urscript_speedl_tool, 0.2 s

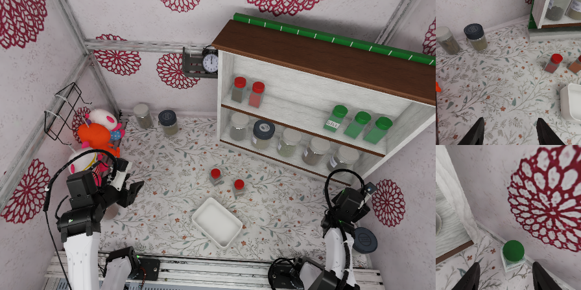R 532 818 322, 75 43 49, 56 -3 -83, 54. L -272 714 342, 38 56 74, 88 1 -47, 57. Camera 982, 1 82 57, 100 -1 0

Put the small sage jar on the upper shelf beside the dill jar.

speedl(in_tool([-0.073, 0.039, 0.106, -0.22, -0.03, 0.07]), a=5) # right
rq_move(107) # right
speedl(in_tool([0.000, 0.000, 0.000, 0.00, 0.00, 0.00]), a=5) # left
rq_move(96) # left
